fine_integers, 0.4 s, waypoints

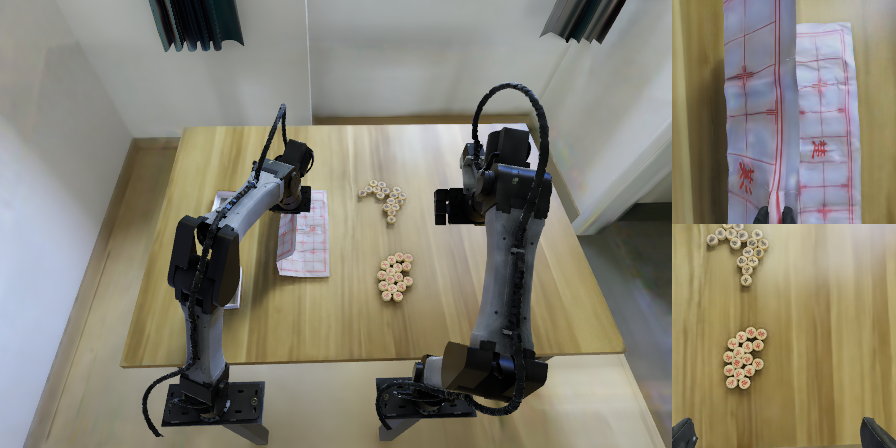R 281 -284 321, 48 -3 -88, -3 -100 2, 93. L 445 65 125, 39 -2 -92, -6 -100 0, 8. Camera -157 -13 932, 56 -3 -83, -3 -100 2
28062,-28407,32124,30184,-363,7738,9320,44545,6523,12525,30687,-989,6203,814

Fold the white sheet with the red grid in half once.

28057,-28399,32135,30185,-358,7741,9320,44501,3251,11471,30734,-478,6244,0
